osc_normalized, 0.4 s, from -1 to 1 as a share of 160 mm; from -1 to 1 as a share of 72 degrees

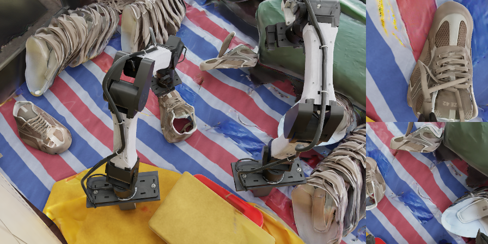R 272 -268 460, 48 2 -88, 0 -100 -2, 92. L 341 78 176, 17 4 -98, 39 -92 3, 3. Camera -424 108 1232, 52 -7 -85, -12 -99 1

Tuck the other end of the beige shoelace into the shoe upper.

[0.000, 0.000, 0.000, 0.000, 0.000, 0.000, -1.00, -0.247, -0.158, 0.077, -0.036, 0.081, 0.270, 1.00]
